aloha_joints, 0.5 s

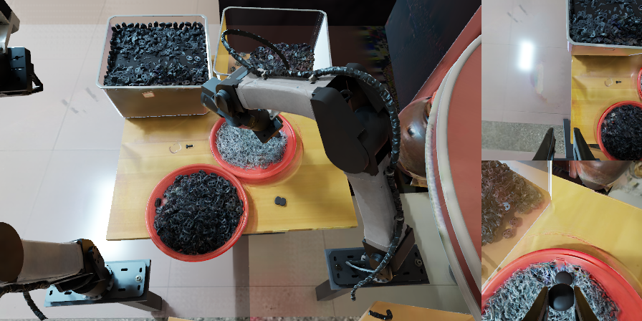R joints 44 124 94 -67 42 109, 354 -112 76, 40 -54 -74, -86 -50 -9, 25. L joints 14 77 98 -83 7 10, 277 347 314, 48 -1 -88, 2 -100 2, 20. Camera -121 5 714, 50 -3 -87, -6 -100 0
[0.239, 1.345, 1.702, -1.447, 0.122, 0.181, 0.21, 0.776, 2.172, 1.634, -1.163, 0.732, 1.900, 0.27]

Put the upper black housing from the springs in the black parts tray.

[0.239, 1.345, 1.702, -1.447, 0.122, 0.182, 0.22, 0.788, 2.161, 1.639, -1.175, 0.692, 1.876, 0.00]
